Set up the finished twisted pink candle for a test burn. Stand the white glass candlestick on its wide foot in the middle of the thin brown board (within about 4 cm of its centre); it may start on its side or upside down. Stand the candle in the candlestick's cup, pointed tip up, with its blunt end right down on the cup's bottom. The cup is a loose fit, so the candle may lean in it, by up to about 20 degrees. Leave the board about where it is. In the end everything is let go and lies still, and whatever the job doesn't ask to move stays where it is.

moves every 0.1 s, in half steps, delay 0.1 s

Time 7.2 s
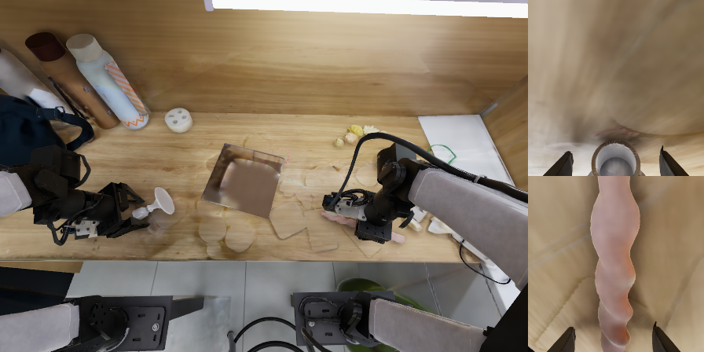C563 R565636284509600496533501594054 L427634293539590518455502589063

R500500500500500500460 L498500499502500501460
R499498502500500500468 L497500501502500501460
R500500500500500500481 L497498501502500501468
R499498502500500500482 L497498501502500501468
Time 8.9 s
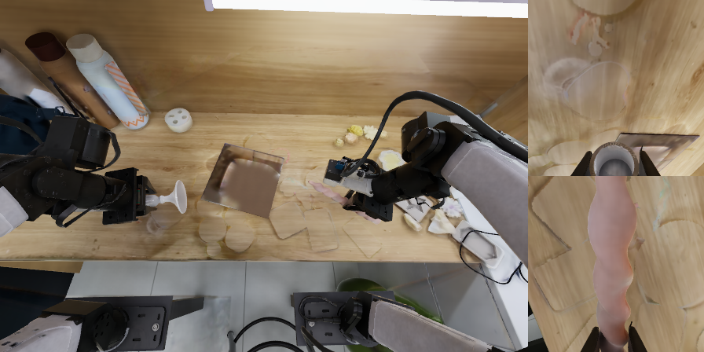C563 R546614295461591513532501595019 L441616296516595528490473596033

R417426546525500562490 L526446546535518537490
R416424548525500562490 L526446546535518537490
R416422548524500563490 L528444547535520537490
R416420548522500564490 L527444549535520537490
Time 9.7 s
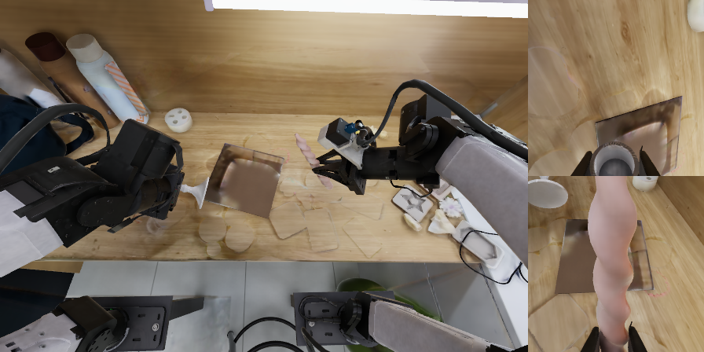C563 R526597311422553534533489594019 L454610303496585552531451582033

R412428506499494569490 L531458545533524541490
R413424499495492569490 L534460544535524542490
R416426494488490570490 L532462543535524542490
R419436487476486571490 L531468537532524543490
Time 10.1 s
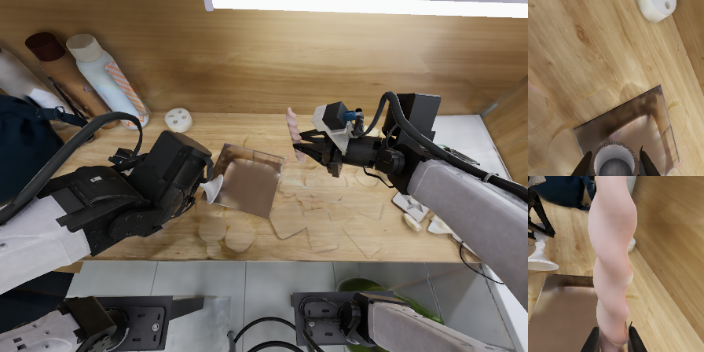C563 R514585320411520541535473590019 L462607308491574566552447567033

R444472474456486552490 L528476534531524546490
R467510472438488534490 L526486529528524547490
R483514480451492518490 L522496524526524551490
R486504484472492511490 L522500524525524553490
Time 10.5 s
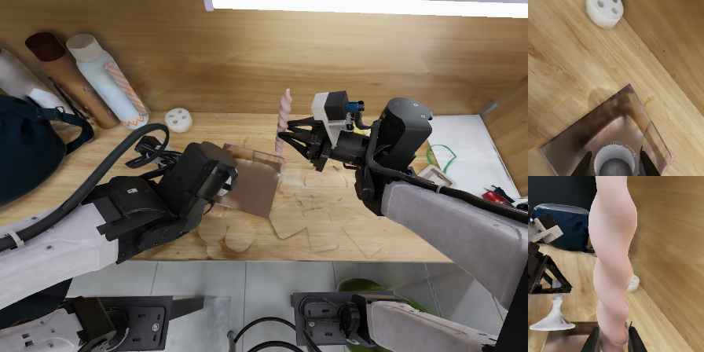C563 R509581318407506537536491593019 L470605313491561579569447549033

R487502485484492505490 L522500522525524553490
R487502487489492504490 L523502521524524554490
R487500487492494503490 L524506519523524556490
R490500488495494502490 L526510520523524556490
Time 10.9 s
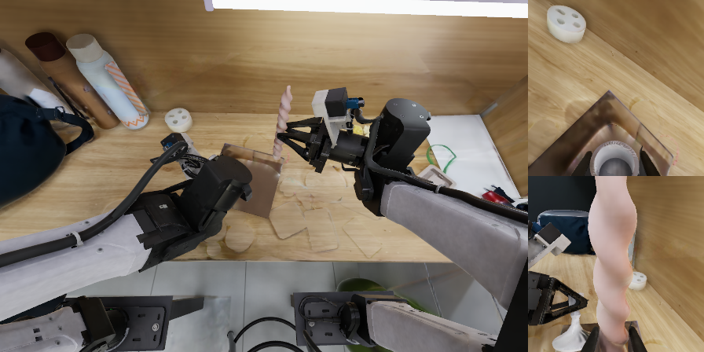C563 R508581318406506535535497594019 L477605317494546589584454530033

R495500493 L526512520523524558490
R498500495 L525516517522524560490
L528520516522524560490
L530522515519524561490
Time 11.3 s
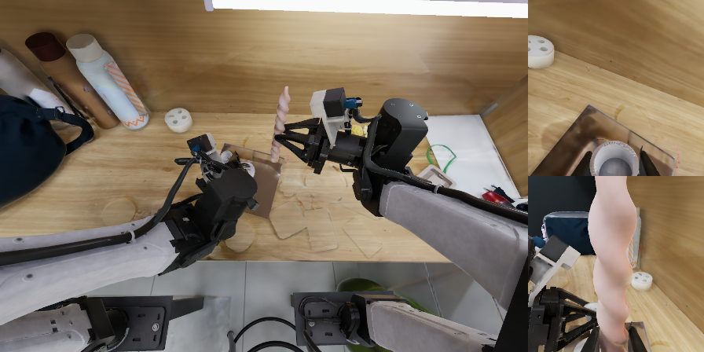C563 R507581317406506533533499594019 L483607320499530595594467511033

L530530515517522560490
L527530513515520555490
L521528508509516545490
L516528504504512533490
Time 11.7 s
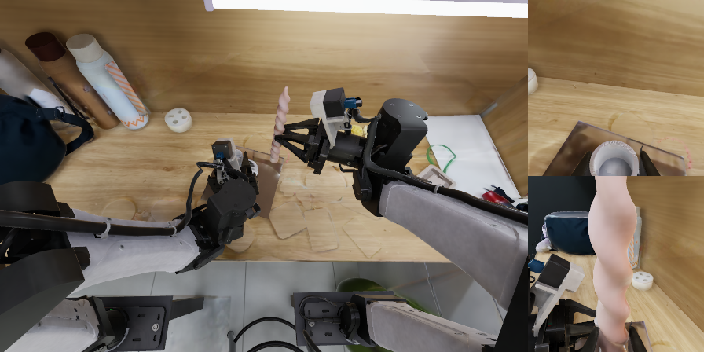C563 R507581317406506533533500594019 L487611323503520598599488499033

L514524503503510521490
L513526502502508514490
L511526501501506512490
L513524502500506509490
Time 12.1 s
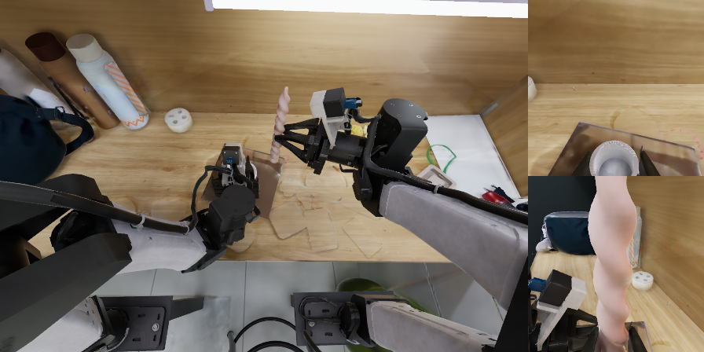C563 R507581317406506533533500594019 L488614323504518598600495497032

L512522504501506507490
L512520504501506507490
L510516503499504506490
L508510502500504504490
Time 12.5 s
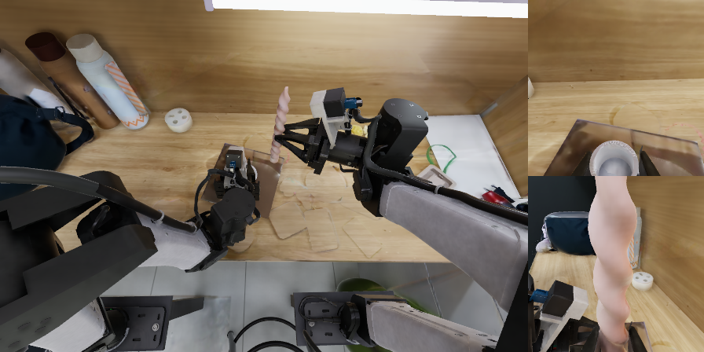C563 R507581317406506533533499594019 L489617323505518598600497495032

L508504502
L508506502
L506506501
L506506501
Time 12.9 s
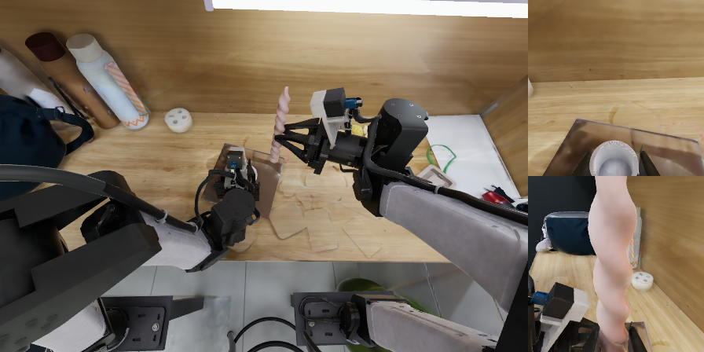C563 R507581317406506533533499594019 L489617323505518598600498495032

L506504501
L506500501
L504498502
L504496502
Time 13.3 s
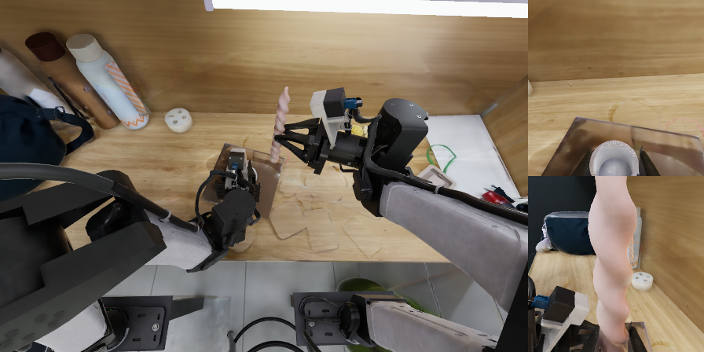C563 R507581317406506533533499594019 L489618323506518598600499494032

L504496502
L504496502
L504496502
L504496502
L504496502
L504496502
L504498502
L504496502
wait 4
L500504500497500501490
L500508500496500503490
L500512500494500504490
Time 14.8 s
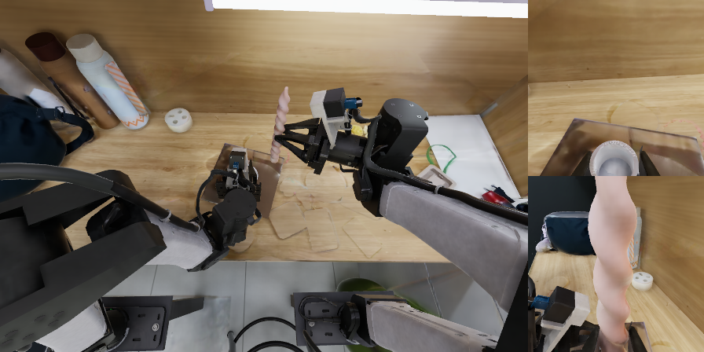C563 R507581317406506533533499594019 L490618323506519598600500494032

L500514500492500503490
L500510500
L498508499
L495508497497500501537
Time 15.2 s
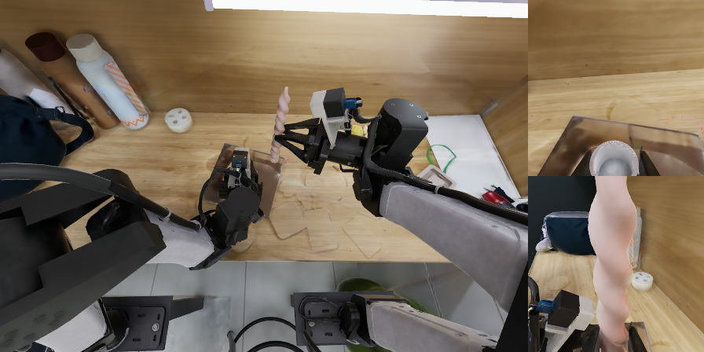C563 R507581317406506533533499594019 L490619323506521598600501494032

L495508497497500501537
L495508497497500501528
L495508497
L495508497
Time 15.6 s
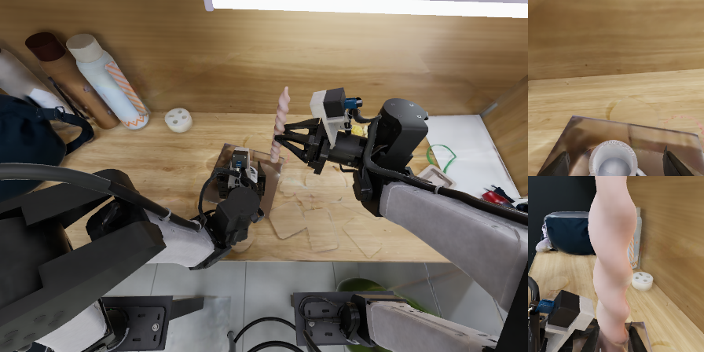C563 R507581317406506533533499594019 L490619323506521598600500494068

L495506497
L496506496
L495504497
L495504497
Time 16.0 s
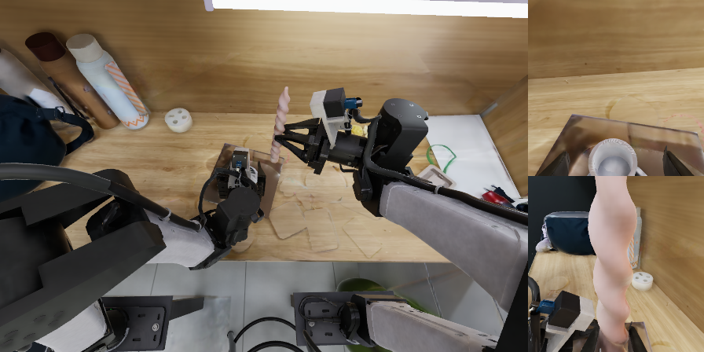C563 R507581317406506533533499594019 L490619323506521598600500494068

L491498478
L488490456
R477502506 L477476439
R453504510 L464458433504496496500
R453506514 L461462449504492496500
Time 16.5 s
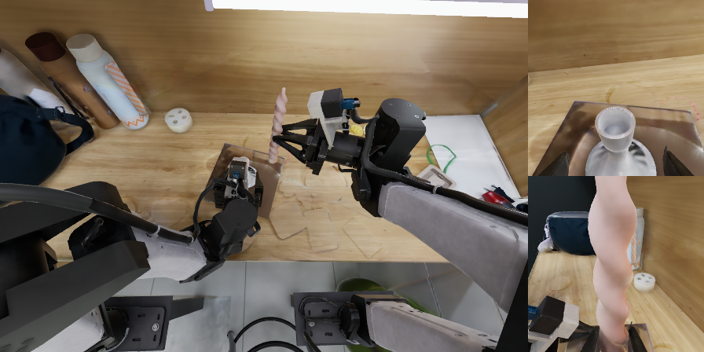C563 R503580315405505530530496595019 L488619314509524597599502490068

R454514524494508499490 L456468454504492496500
R455516531492510498490 L455474455504492497500
R455512531496508500490 L457476456504492497500
R463506535498510499490 L464474464504492496500
